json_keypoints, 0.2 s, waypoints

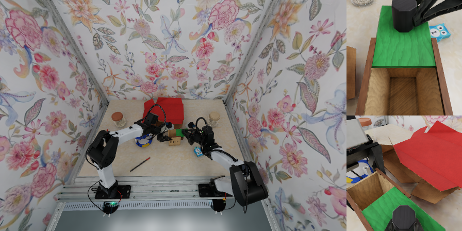R 323 -135 145, 63 70 -34, 74 -67 0, 21. L 326 -36 104, 3 -81 -58, -100 -5 2, 66. Camera -121 -50 881, 63 -1 -78, -2 -100 0
{"right": {"points": [247.4, -218.7, 185.6, 307.7, -120.9, 145.4, 338.4, -148.7, 145.2]}, "left": {"points": [322.5, 61.0, 174.4, 283.0, -38.4, 104.9, 368.9, -34.3, 103.5]}}

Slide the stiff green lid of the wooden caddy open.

{"right": {"points": [246.9, -239.3, 183.8, 318.9, -151.4, 141.4, 341.9, -177.0, 141.5]}, "left": {"points": [321.6, 64.6, 166.7, 285.6, -32.3, 94.0, 364.4, -27.0, 90.8]}}
